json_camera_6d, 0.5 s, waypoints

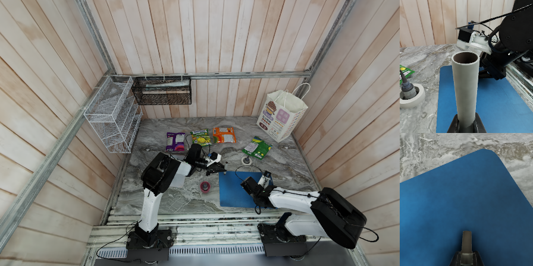R 328 307 896, 33 8 94, 87 36 -34, 13. L 130 193 870, 97 23 -7, -23 74 -63, 13. Camera 905, -2 -64 -76
{"right": {"position": [0.328, 0.307, 0.896], "rotation": [0.362, -0.931, -0.054, 0.870, 0.358, -0.338], "gripper": 0.013}, "left": {"position": [0.130, 0.193, 0.870], "rotation": [0.094, -0.632, -0.769, -0.228, 0.739, -0.635], "gripper": 0.013}}

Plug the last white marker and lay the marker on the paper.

{"right": {"position": [0.332, 0.299, 0.872], "rotation": [0.381, -0.924, -0.043, 0.865, 0.373, -0.335], "gripper": 0.000}, "left": {"position": [0.131, 0.199, 0.880], "rotation": [0.096, -0.634, -0.767, -0.230, 0.736, -0.637], "gripper": 0.000}}
